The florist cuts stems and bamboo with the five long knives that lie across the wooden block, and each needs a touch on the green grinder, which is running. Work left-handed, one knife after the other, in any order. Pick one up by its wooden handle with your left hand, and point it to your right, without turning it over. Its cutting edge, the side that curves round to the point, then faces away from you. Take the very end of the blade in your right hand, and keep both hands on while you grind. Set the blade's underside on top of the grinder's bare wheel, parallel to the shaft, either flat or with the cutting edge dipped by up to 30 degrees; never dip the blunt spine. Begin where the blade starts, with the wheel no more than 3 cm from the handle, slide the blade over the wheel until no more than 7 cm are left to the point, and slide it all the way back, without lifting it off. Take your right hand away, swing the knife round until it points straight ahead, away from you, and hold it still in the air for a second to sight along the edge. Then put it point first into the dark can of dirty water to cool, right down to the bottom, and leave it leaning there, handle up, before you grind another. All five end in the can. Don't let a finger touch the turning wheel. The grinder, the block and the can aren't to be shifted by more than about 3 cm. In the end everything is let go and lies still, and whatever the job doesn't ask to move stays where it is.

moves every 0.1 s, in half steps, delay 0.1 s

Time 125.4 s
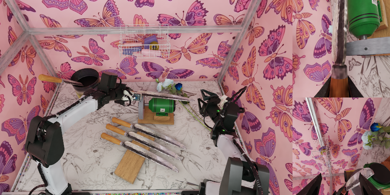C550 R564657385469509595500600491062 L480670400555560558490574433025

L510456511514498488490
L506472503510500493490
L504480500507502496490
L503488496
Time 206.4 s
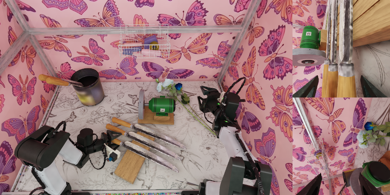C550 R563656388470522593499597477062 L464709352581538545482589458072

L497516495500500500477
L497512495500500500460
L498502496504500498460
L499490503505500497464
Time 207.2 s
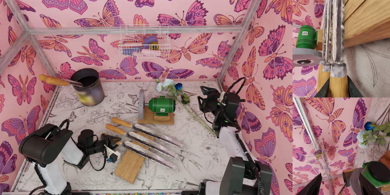C550 R563656388470522593499597477062 L464712352581539544481588457025

L499478489480498488490
L502448486475496482490
L504416487474494475490
L505370504484490470490
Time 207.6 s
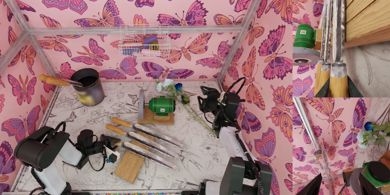C550 R563656388470522593499597477062 L463711350580541543482585451025

L504346516493486470490
L503342541502482478490
L502342569511476486490
L501362598511474499490
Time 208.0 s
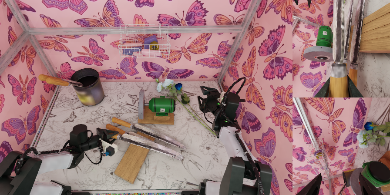C550 R563656388470522593499597477062 L464690353581533549494587452025

L501382614510472506490
L498398627506474512490
L498410634504476516490
L493424639495478516490
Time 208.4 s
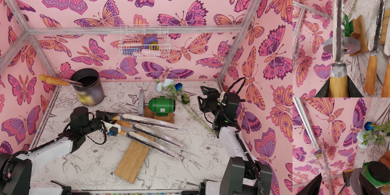C550 R563656388470522593499597477062 L464676368573534559496589454025

L491428640489480514490
L491430635485478510490
L495432629482478505490
L530436606480480497490
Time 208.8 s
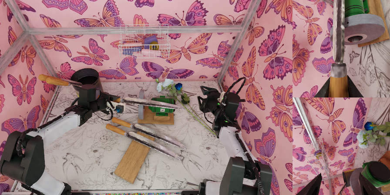C550 R563656388470522593499597477062 L464671393561549563490583445025

L564438588481482490490
L580438555492488484490
L594436525504496482490
L581434503510500481490
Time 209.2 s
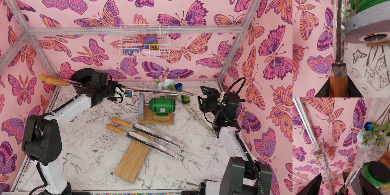C550 R563656388470522593499597477062 L471670406555558561492576435025

L565428504516502483490
L539418514519500481490
L523412522521498480490
L515408524521496480490
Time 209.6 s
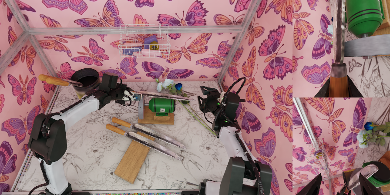C550 R563656388470522593499597477062 L480673403556560557490574433025

L513408525521496480490
L513408525521498480490
L515408524521498480490
L514414522519498481490
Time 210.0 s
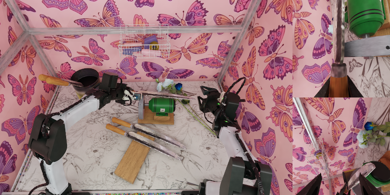C550 R563656388470522593499597477062 L481672403556559558491574434025

L511430517519500484490
L508452507512502489490
L504470500508502494490
L501478497505502497490
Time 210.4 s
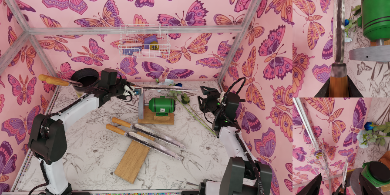C550 R563656388470522593499597477062 L482665406559552562497578438025

L499480498
L498484496
L498484496
L496486497
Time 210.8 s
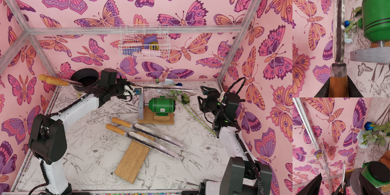C550 R563656388470522593499597477062 L483664406560551562497579439025

L497488499
L497496499
L498502501
L500504500
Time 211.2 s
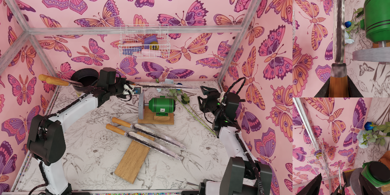C550 R563656388470522593499597477062 L482662406560549563498580440025

L500504500
L500504500
hold
L500504500
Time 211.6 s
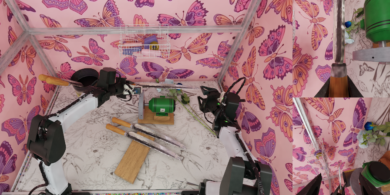C550 R563656388470522593499597477062 L482662406560549563498580440025

L500504500
hold
L500504500
hold
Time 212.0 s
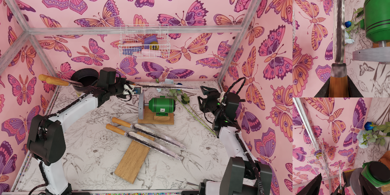C550 R563656388470522593499597477062 L482662406560549563497580440025

hold
hold
hold
hold
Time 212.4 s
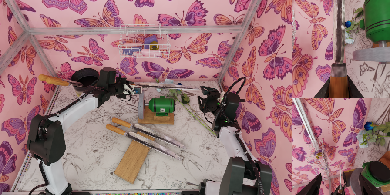C550 R563656388470522593499597477062 L482662406560549563497580440025

hold
hold
hold
hold
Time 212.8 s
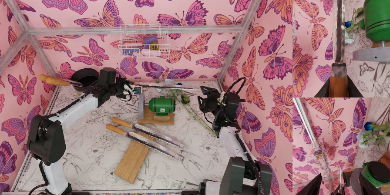C550 R563656388470522593499597477062 L482662406560549563497580440025

hold
hold
hold
hold
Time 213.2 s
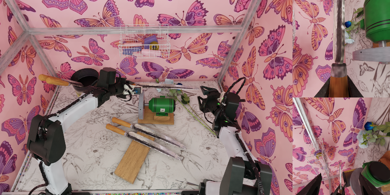C550 R563656388470522593499597477062 L482662406560549563497580440025

hold
hold
hold
hold
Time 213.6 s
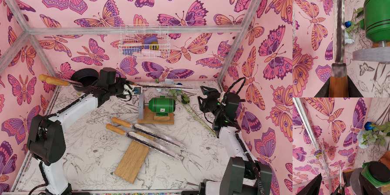C550 R563656388470522593499597477062 L482662406560549563497580440025

hold
hold
hold
hold
